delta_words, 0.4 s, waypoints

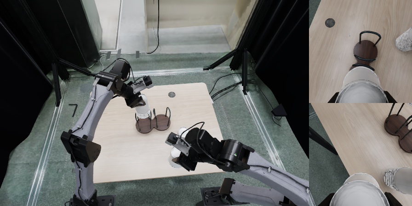R 79 705 232, -56 79 26, 44 1 90, 59. L -74 687 486, 53 82 20, 36 -1 -93, 50. Camera 954, -1 83 56, 100 2 0

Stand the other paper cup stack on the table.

R tipaway 0 close 2 L right 7 up 32 near 28 tipaway 2 ccw 17 tipright 1 close 5
